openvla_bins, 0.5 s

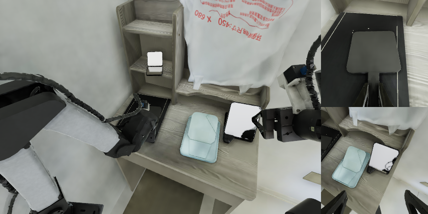R 277 28 406, -4 -5 100, 99 -10 4, 86. L -57 76 674, 15 -17 98, 99 9 -13, 17. Camera 553, -4 -70 -71

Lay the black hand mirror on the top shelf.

128 128 128 128 128 128 236 126 113 112 128 128 128 0
